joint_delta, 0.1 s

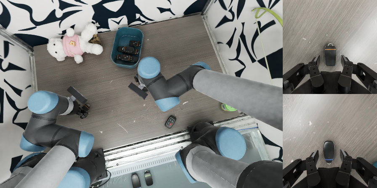R joints -163 -84 136 -143 -90 -112, 330 -64 40, 1 0 -100, 78 63 1, 54. L joints -208 -101 152 -142 -90 26, 296 300 38, 0 0 -100, -80 -59 0, 54. Camera 160 3 744, 20 -5 -98, -24 -97 0

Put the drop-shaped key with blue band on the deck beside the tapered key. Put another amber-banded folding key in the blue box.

R500531511459499500499 L500547515439500499499
